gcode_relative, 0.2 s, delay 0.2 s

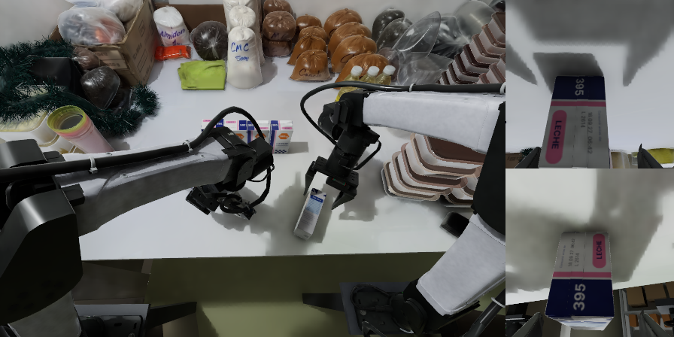R 248 -192 70, -41 28 -87, -54 -84 -2, 69. L 291 97 62, 27 42 -86, -84 54 0, 70. Camera 55 -7 563, 50 -4 -86, -7 -100 0

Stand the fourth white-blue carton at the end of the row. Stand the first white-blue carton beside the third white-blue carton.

T1 G91 G1 X-0.5 Y1.4 Z-4.2 A0.2 B-0.1 C0.1 S70.2
T2 G91 G1 X2.3 Y1.4 Z-5.1 A0.0 B0.0 C0.0 S69.9
